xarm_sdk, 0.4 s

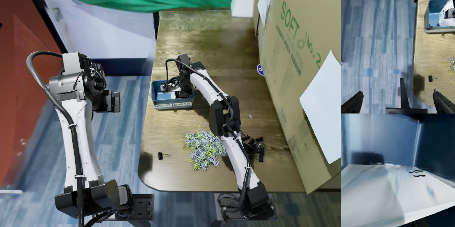R 545 9 60, 33 20 -92, 91 18 36, 32. L 267 280 321, 48 3 -88, 3 -100 -2, 92. Camera -149 42 866, 57 2 -82, 0 -100 -2
right.set_servo_cartesian([545.4, 9.3, 59.7, 158.5, -7.4, 103.8])
right.set_gripper_position(292)
left.set_servo_cartesian([266.9, 280.3, 320.8, -179.0, -28.5, 1.3])
left.set_gripper_position(850)

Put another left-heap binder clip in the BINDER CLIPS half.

right.set_servo_cartesian([546.5, 10.7, 61.4, 158.1, -7.9, 103.9])
right.set_gripper_position(406)
left.set_servo_cartesian([266.9, 280.1, 320.9, -179.0, -28.6, 1.3])
